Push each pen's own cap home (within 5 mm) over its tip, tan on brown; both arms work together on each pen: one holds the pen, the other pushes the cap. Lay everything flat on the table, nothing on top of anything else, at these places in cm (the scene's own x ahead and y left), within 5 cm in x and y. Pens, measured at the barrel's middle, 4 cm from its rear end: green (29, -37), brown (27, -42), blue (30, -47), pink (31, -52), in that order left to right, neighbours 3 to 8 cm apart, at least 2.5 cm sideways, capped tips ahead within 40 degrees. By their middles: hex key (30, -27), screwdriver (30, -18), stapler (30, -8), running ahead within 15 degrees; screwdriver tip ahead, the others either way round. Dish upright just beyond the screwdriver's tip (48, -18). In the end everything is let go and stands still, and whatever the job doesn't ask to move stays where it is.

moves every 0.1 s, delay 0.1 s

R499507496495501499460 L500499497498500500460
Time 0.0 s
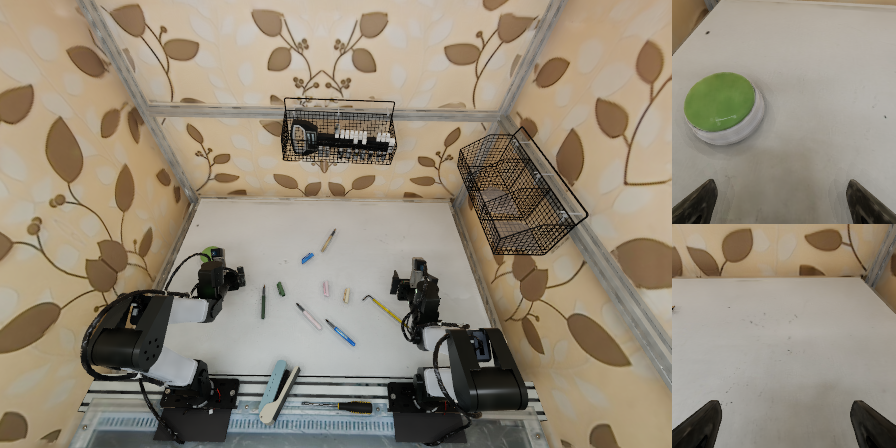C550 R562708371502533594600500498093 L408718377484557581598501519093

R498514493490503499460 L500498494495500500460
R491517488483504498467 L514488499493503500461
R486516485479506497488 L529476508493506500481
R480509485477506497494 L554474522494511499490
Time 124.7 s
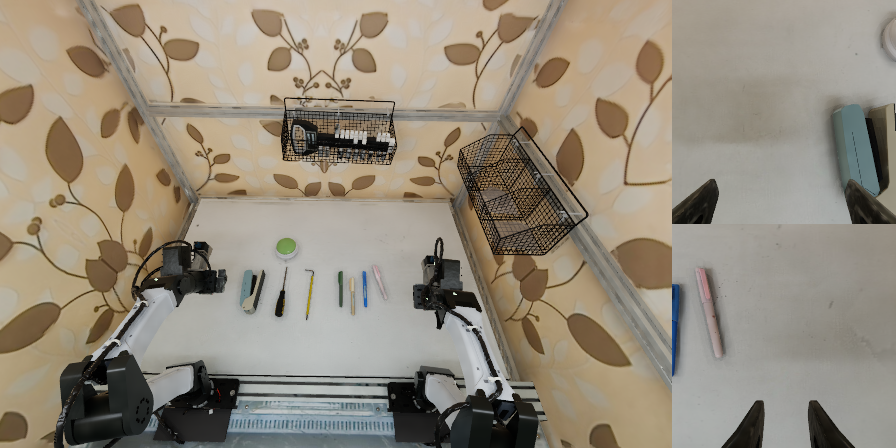C550 R568704348499586552600500501032 L405703359500583556600500500092

hold
hold
hold
hold
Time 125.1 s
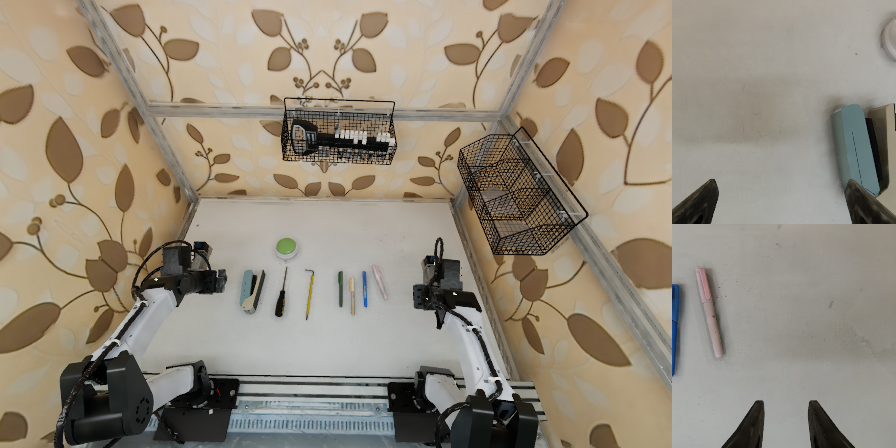C550 R568704348499586552600500501032 L405703359500583556600500500092

hold
hold
hold
hold
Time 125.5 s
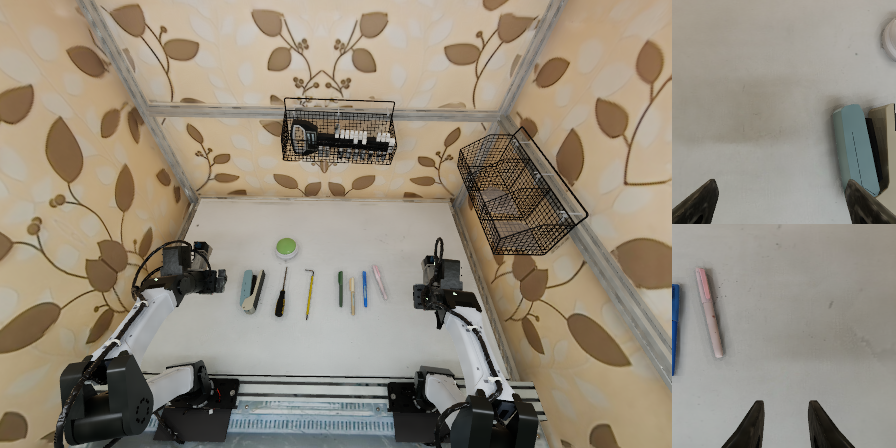C550 R568704348499586552600500501032 L405703359500583556600500500092

hold
hold
hold
hold
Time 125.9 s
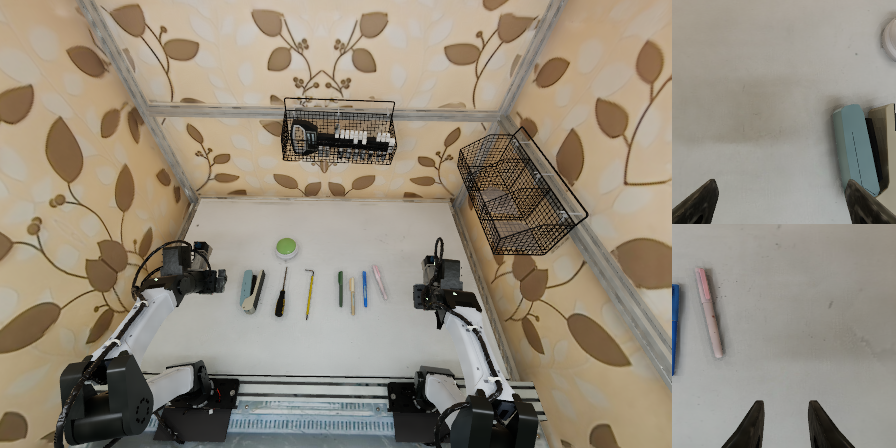C550 R568704348499586552600500501032 L405703359500583556600500500092

done
